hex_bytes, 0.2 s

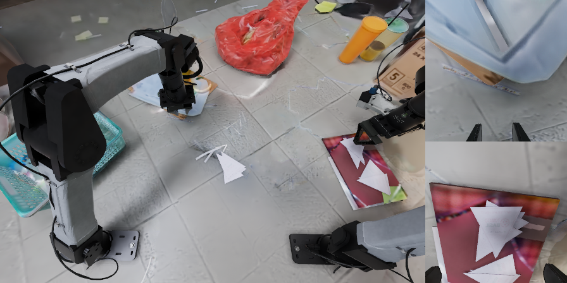R 481 468 237, 1 100 -1, 95 0 30, 92. L -103 490 343, 1 100 3, 98 -2 18, 29. Camera 558, 0 90 43, 100 0 0

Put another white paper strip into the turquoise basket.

80080080080080080000072084B7E88157D99C7B92
